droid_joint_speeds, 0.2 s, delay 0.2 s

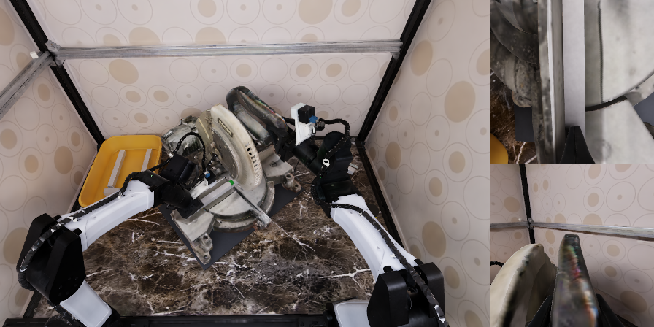R joints 11 76 60 25 -28 4, 410 -148 395, 77 62 12, 63 -78 -1, 37. L joints -31 96 73 -42 1 22, 339 98 124, 34 -23 -91, -77 -62 -13, 0. Camera -129 -65 882, 64 0 -77, -1 -100 -1

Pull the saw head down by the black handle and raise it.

[-0.02, 0.02, 0.01, 0.01, -0.02, 0.00, 0.69, 0.00, 0.00, 0.00, 0.00, 0.00, 0.00, 1.00]
